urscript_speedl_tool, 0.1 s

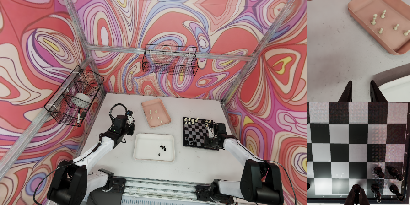R 396 830 350, 3 94 33, 99 1 -12, 8. L -133 748 440, 24 66 71, 95 0 -32, 22. Camera 882, 2 76 65, 100 -3 0

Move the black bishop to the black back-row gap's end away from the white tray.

speedl(in_tool([0.000, 0.000, 0.000, 0.00, 0.00, 0.00]), a=5) # right
rq_move(243) # right
speedl(in_tool([0.000, 0.000, 0.000, 0.00, 0.00, 0.00]), a=5) # left
rq_move(191) # left
